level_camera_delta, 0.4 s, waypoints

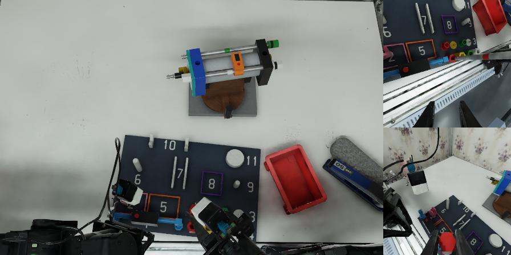R 15 718 101, -65 37 67, 72 0 70, 19. L -89 815 69, 51 82 25, 85 -44 -29, 28. Camera 990, 1 94 34, 100 -1 0

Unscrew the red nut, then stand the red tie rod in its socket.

R501504499500500500481 L500500500500500500499
